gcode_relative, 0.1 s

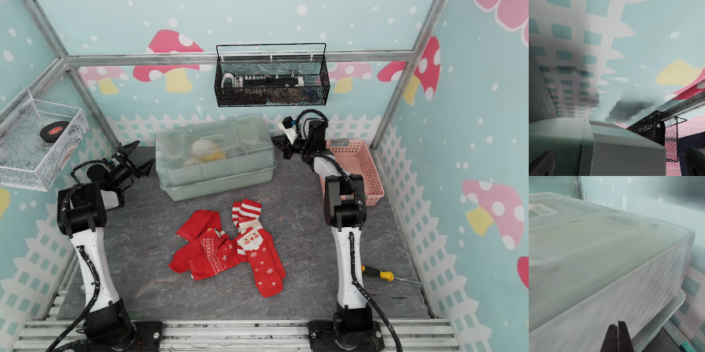R 625 -114 161, 44 88 -17, 90 -44 -1, 0. L 603 382 120, 80 -58 12, 5 28 96, 94. Camera -120 -78 881, 62 0 -78, 0 -100 0

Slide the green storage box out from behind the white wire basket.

T1 G91 G1 X-7.4 Y-8.5 Z1.8 A-0.1 B-0.2 C-0.1 S0.0
T2 G91 G1 X0.1 Y-9.6 Z-0.9 A0.1 B-0.2 C0.2 S93.9
